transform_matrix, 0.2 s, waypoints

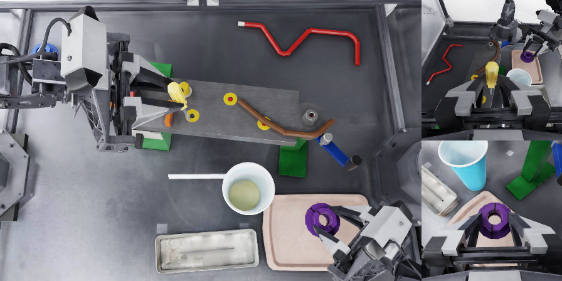R -96 -226 107, 52 57 -64, 72 -69 -3, 40. L 53 30 317, 10 -88 -46, -99 -10 -2, 17. Camera -151 -22 794, 29 1 -96, 0 -100 -1
right matrix: 0.457 0.722 0.520 -0.096 0.443 -0.691 0.571 -0.226 0.771 -0.030 -0.636 0.107; gripper: 0.040
left matrix: 0.030 -0.995 0.097 0.053 -0.458 -0.100 -0.883 0.030 0.888 -0.018 -0.459 0.317; gripper: 0.017

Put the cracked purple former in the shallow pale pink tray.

right matrix: 0.433 0.715 0.549 -0.089 0.438 -0.699 0.565 -0.236 0.788 -0.004 -0.616 0.080; gripper: 0.029
left gripper: 0.000
